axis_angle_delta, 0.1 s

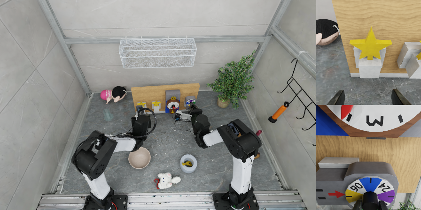R 481 -153 149, 100 5 2, -2 0 100, 18. L 433 150 122, 95 7 -31, 7 -100 0, 59. Camera -132 49 879, 65 0 -76, -1 -100 -1

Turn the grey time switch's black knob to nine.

right position: -0.2 0.3 -0.3; rotation: -0.39 0.80 0.45 1.1; gripper: 3.4
left position: 0.0 0.0 0.0; rotation: 0.30 0.33 0.90 0.1; gripper: 5.9
